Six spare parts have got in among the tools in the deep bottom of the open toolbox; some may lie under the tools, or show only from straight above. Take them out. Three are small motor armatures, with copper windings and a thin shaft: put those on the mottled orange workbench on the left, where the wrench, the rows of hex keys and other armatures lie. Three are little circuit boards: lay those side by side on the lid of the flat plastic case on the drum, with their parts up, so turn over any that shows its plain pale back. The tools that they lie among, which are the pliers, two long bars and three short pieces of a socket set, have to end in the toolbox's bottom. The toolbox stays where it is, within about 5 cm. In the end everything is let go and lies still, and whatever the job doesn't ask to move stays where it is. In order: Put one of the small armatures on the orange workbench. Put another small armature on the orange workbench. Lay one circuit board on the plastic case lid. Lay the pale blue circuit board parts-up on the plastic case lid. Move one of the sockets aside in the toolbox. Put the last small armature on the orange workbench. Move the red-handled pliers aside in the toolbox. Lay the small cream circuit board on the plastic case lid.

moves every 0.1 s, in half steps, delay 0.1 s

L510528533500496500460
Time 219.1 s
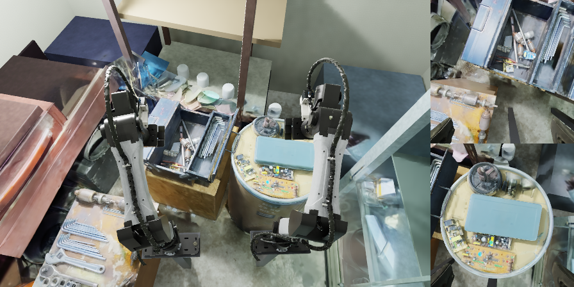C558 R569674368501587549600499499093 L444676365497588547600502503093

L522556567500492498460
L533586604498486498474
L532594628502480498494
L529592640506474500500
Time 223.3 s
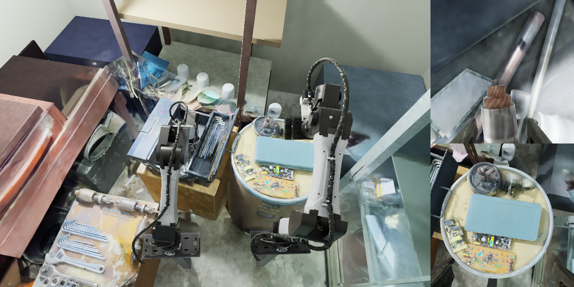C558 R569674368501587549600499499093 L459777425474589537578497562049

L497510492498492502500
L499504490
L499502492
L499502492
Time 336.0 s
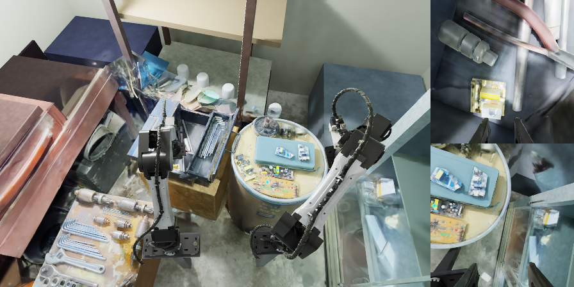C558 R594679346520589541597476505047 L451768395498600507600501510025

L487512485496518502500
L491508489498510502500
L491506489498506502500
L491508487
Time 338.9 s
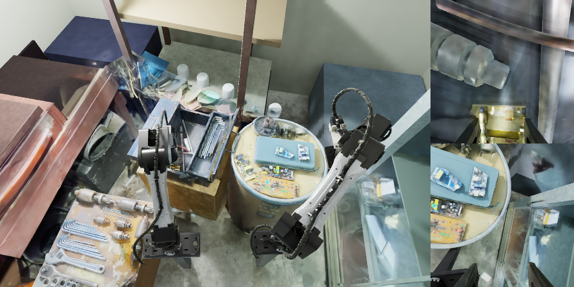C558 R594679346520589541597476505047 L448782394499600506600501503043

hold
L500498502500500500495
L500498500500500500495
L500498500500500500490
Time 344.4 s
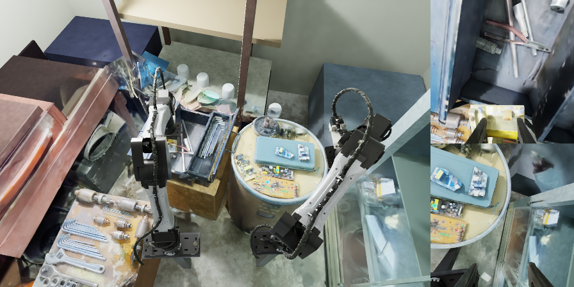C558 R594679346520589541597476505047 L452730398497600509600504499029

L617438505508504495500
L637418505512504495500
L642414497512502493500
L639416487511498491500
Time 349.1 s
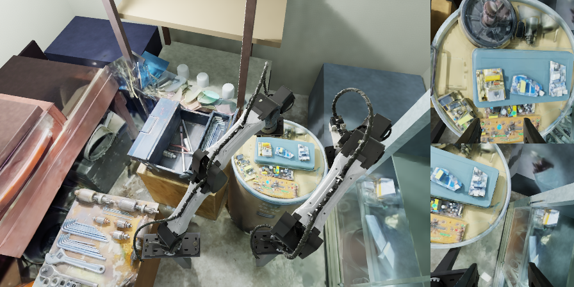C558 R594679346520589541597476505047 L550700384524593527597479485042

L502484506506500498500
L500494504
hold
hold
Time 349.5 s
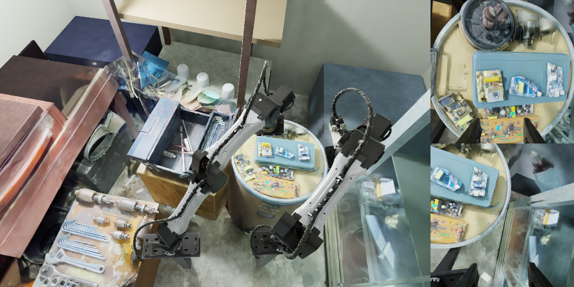C558 R594679346520589541597476505047 L550699385525592529597479485042

hold
hold
hold
hold
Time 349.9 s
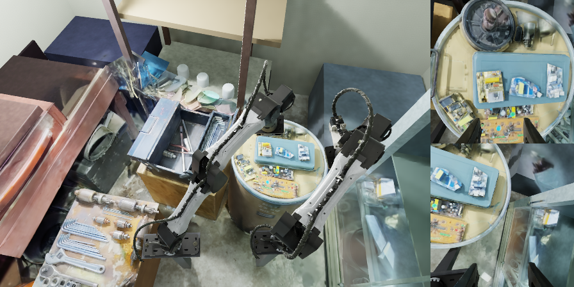C558 R594679346520589541597476505047 L550699385525592530597479485042

hold
hold
hold
hold
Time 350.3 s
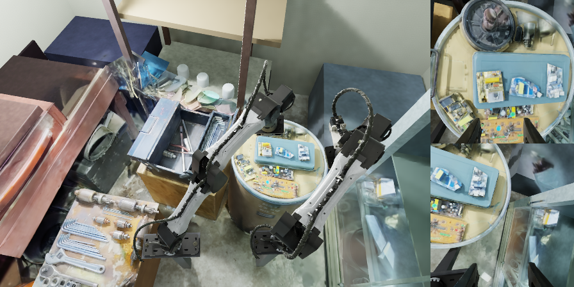C558 R594679346520589541597476505047 L550699385525592530597479485042

hold
hold
hold
hold
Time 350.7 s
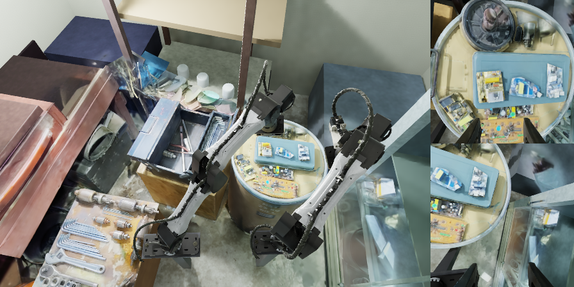C558 R594679346520589541597476505048 L550699385525592530597479485042

hold
hold
hold
hold
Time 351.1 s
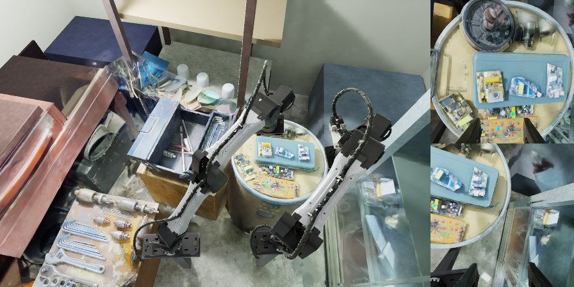C558 R594679346520589541597476505048 L550699385525592530597479485042

done
